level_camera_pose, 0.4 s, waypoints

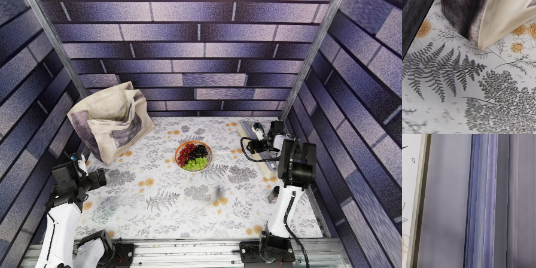R 305 833 636, -26 81 53, 93 6 37, 89. L -446 720 383, -24 68 70, 94 0 33, 94. Camera 870, 1 76 65, 100 -1 0
R576708409474581553593506537089 L388680346476568570594500533094

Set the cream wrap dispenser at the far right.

R576699406475583550593507535090 L389680346
